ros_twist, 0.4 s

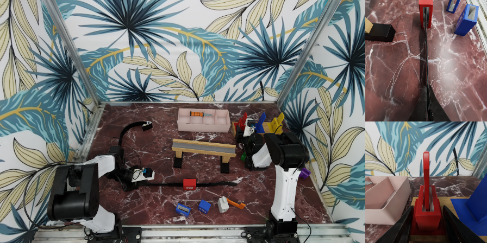R 506 -287 56, 99 -1 -15, -1 -100 0, 52. L 204 208 28, -2 -66 -75, -100 3 0, 3. Camera -116 55 865, 63 -1 -77, -1 -100 1

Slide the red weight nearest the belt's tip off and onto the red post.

right_twist: {linear: {x: -0.080, y: 0.012, z: 0.072}, angular: {x: -0.04, y: 0.09, z: 0.04}}
right_gripper: {position: 0.052}
left_twist: {linear: {x: 0.000, y: 0.000, z: 0.000}, angular: {x: 0.00, y: 0.00, z: 0.00}}
left_gripper: {position: 0.000}
